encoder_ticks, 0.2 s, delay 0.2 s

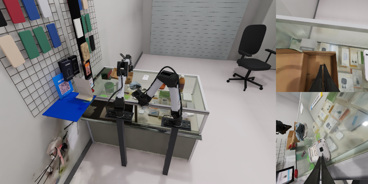R joints 74 104 41 10 44 111, 216 92 21, 78 23 -58, -42 -50 -76, 0. L joints 8 143 128 -36 0 -1, 631 318 80, 63 9 -77, 15 -99 0, 2. Camera -804 -96 845, 80 17 -58, 21 -98 0
2885,3236,2516,2161,2546,3309,0,2140,3671,3501,1640,2052,2042,2

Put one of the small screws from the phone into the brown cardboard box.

2885,3239,2512,2157,2536,3305,0,2143,3677,3509,1633,2053,2044,0
